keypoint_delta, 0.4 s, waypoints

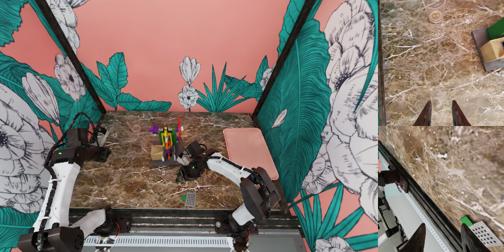R -27 807 301, -63 74 -23, 67 67 33, 44. L -384 691 394, 9 82 56, 98 1 -18, 28. Camera 910, 1 78 63, 100 -2 0

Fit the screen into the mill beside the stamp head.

R489487466563535448563521486 L501498502500500498509502497
